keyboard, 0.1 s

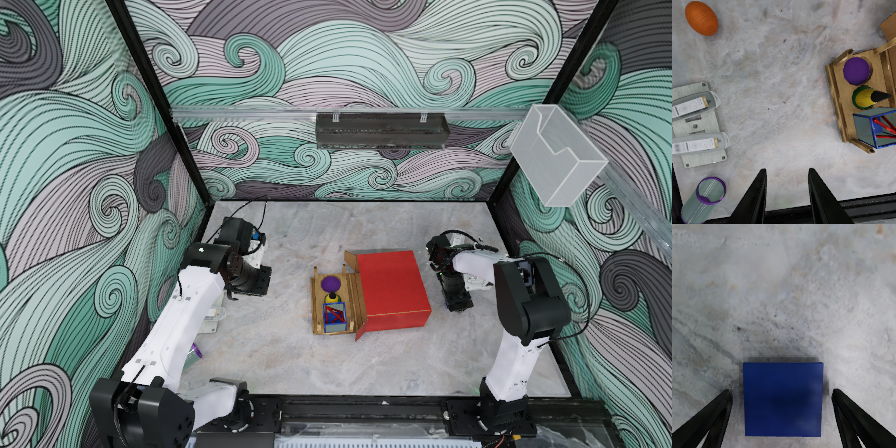R 372 866 438, 34 94 4, 9 1 -100, 83. L -198 683 382, 5 94 34, 99 0 -15, 34. Camera 884, 0 76 65, 100 0 0

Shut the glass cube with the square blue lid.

R> x2 L> a2 f2 s1 k1 e1 j1 z4
